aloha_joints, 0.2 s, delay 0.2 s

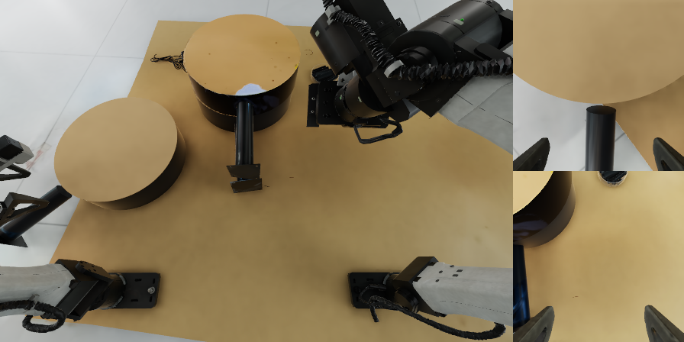R joints 36 86 84 -65 21 34, 310 -162 225, 51 -7 -86, -7 -100 4, 80. L joints 56 91 68 -72 25 103, 201 478 115, 30 -32 -90, -72 -70 1, 93. Camera 31 -14 572, 41 1 -91, 0 -100 -1
[0.971, 1.594, 1.182, -1.263, 0.440, 1.791, 0.99, 0.620, 1.500, 1.473, -1.139, 0.358, 0.600, 0.85]

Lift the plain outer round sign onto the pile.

[0.971, 1.594, 1.182, -1.263, 0.440, 1.791, 1.00, 0.585, 1.394, 1.435, -1.160, 0.304, 0.533, 0.85]
